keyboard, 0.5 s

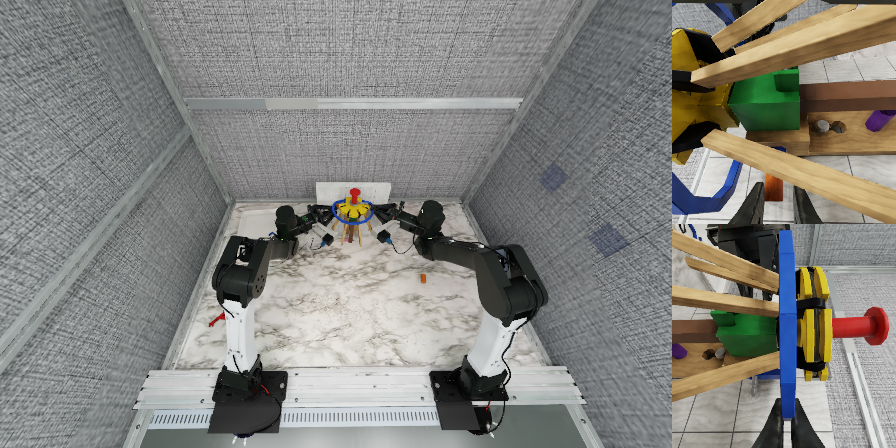R 132 561 536, -86 -1 50, 1 -100 0, 6. L -7 599 562, 88 -6 48, 2 99 10, 22. Camera 796, 0 77 64, 100 0 0

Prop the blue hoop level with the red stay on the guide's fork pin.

R> x6 L> a61 f27 s48 k29 q15 l17 z10
